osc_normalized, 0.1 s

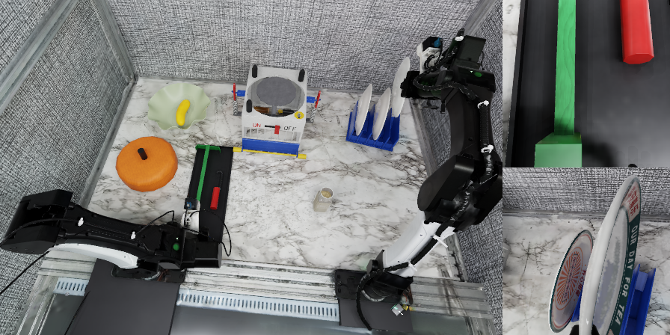R 502 -365 281, 71 16 -68, 11 -99 -12, 5. L 112 198 30, 62 -1 -79, 1 -100 1, 49. Camera -161 22 871, 51 3 -86, 9 -100 1

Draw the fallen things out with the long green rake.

[-0.001, 0.001, -0.024, 0.003, 0.000, -0.009, 1.00, 0.000, 0.000, 0.000, 0.000, 0.000, 0.000, -0.06]
